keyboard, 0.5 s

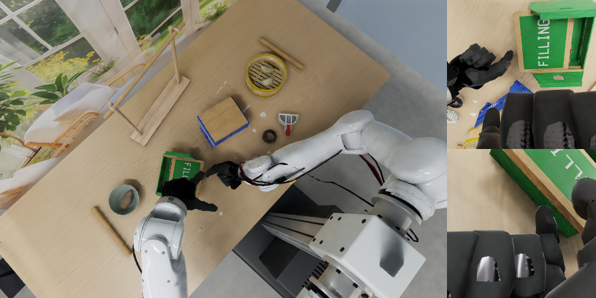R -47 1060 119, -99 -7 7, 7 -100 -1, 24, tips -5 -136 176, 1 -179 181, 3 -140 115, 13 -136 104, 23 -130 90. L -70 868 23, 50 82 -29, -32 49 81, 88, tips -68 99 180, -67 214 180, -9 137 114, 2 136 103, 13 133 91. Camera 1130, 1 98 20, 100 -1 0

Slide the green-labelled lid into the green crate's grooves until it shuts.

R> a28 r6 s2 z4 L> z2
